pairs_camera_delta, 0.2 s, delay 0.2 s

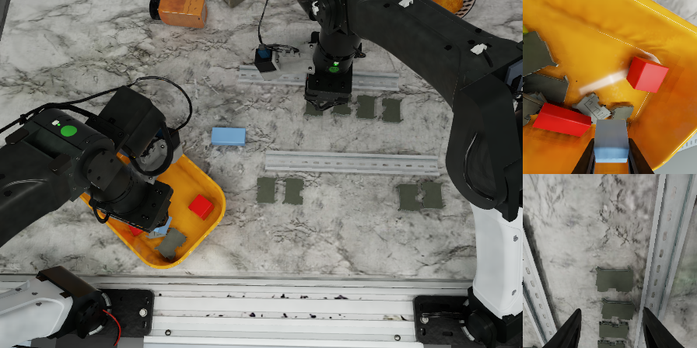R 101 -141 726, -5 31 95, 9 -94 32, 54. L -164 63 658, 17 39 91, 91 30 -30, 28. Camera 712, -5 -30 -95

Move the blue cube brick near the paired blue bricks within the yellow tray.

R: position x=+0 y=-7 z=-17 rotation rx=+1.5 ry=-0.4 rz=+0.6 grip=-1 | L: position x=+10 y=-22 z=+1 rotation rx=-3.3 ry=-9.3 rz=-19.8 grip=-10
